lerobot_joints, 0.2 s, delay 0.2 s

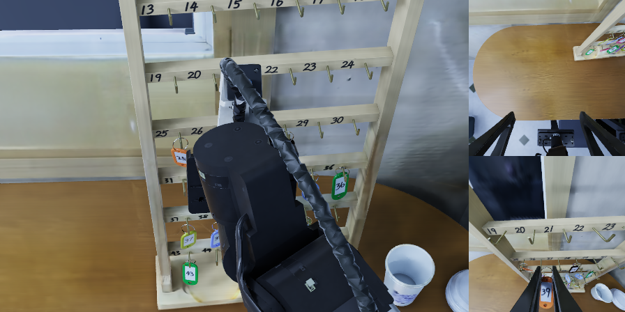R joints 36 99 108 -30 28 12, 449 1 414, 95 11 -31, 10 -99 -3, 18. L joints 14 77 99 -84 6 12, 272 278 321, 48 1 -88, 1 -100 -1, 93. Camera -4 4 949, 62 -1 -78, 0 -100 1
{"right_j1.pos": 36.2, "right_j2.pos": 98.6, "right_j3.pos": 108.2, "right_j4.pos": -30.1, "right_j5.pos": 28.1, "right_j6.pos": 12.1, "right_grip.pos": 19, "left_j1.pos": 13.8, "left_j2.pos": 76.6, "left_j3.pos": 98.6, "left_j4.pos": -84.0, "left_j5.pos": 5.9, "left_j6.pos": 12.0, "left_grip.pos": 100}

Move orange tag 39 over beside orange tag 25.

{"right_j1.pos": 36.7, "right_j2.pos": 100.3, "right_j3.pos": 108.0, "right_j4.pos": -30.3, "right_j5.pos": 28.1, "right_j6.pos": 12.2, "right_grip.pos": 15, "left_j1.pos": 13.8, "left_j2.pos": 76.6, "left_j3.pos": 98.6, "left_j4.pos": -84.0, "left_j5.pos": 5.9, "left_j6.pos": 12.0, "left_grip.pos": 100}
